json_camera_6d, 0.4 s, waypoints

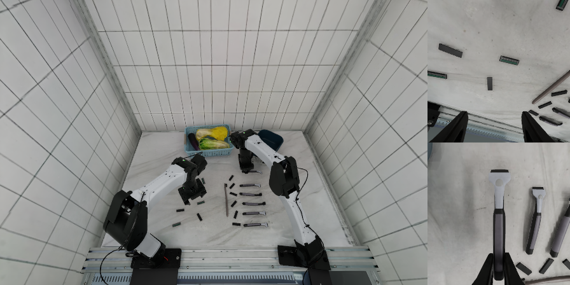R 177 154 965, 15 73 67, 5 67 -74, 12. L -85 257 808, 10 70 71, 86 -42 29, 57. Camera 892, -1 -65 -76
{"right": {"position": [0.177, 0.154, 0.965], "rotation": [0.988, -0.142, -0.068, 0.046, 0.671, -0.740], "gripper": 0.012}, "left": {"position": [-0.085, 0.257, 0.808], "rotation": [-0.502, -0.580, 0.641, 0.859, -0.419, 0.293], "gripper": 0.057}}

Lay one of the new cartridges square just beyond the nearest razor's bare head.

{"right": {"position": [0.168, 0.176, 0.984], "rotation": [0.986, -0.150, -0.076, 0.033, 0.617, -0.786], "gripper": 0.000}, "left": {"position": [-0.132, 0.299, 0.796], "rotation": [-0.384, -0.700, 0.602, 0.921, -0.332, 0.202], "gripper": 0.057}}
